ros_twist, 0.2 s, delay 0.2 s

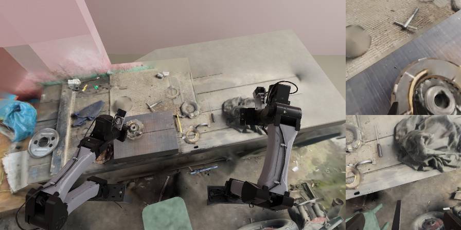R 270 -362 299, 44 -2 -90, -4 -100 0, 92. L 297 210 138, 65 -30 -69, -41 -91 0, 17. Camera -95 -46 976, 48 2 -87, 2 -100 -1

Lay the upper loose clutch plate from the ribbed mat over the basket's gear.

right_twist: {linear: {x: 0.000, y: 0.000, z: 0.000}, angular: {x: 0.00, y: 0.00, z: 0.00}}
right_gripper: {position: 0.092}
left_twist: {linear: {x: -0.001, y: 0.002, z: 0.002}, angular: {x: 0.02, y: 0.00, z: 0.00}}
left_gripper: {position: 0.032}
